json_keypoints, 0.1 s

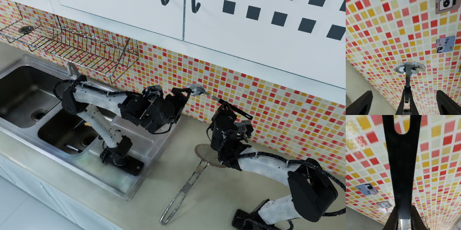R 255 -31 288, 96 26 1, -6 26 -96, 17. L 182 104 322, 98 -17 -14, 9 -26 96, 87. Camera -441 -187 994, 59 32 -74, 48 -88 0
{"right": {"points": [139.0, -62.6, 287.2, 255.9, -35.7, 306.0, 253.5, -26.0, 270.7]}, "left": {"points": [64.6, 124.0, 339.4, 186.6, 89.4, 374.0, 176.6, 117.7, 270.7]}}

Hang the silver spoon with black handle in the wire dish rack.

{"right": {"points": [139.5, -63.4, 294.8, 255.7, -35.1, 308.5, 254.7, -28.9, 289.5]}, "left": {"points": [82.6, 118.6, 341.9, 204.8, 84.2, 380.9, 194.4, 110.6, 270.5]}}
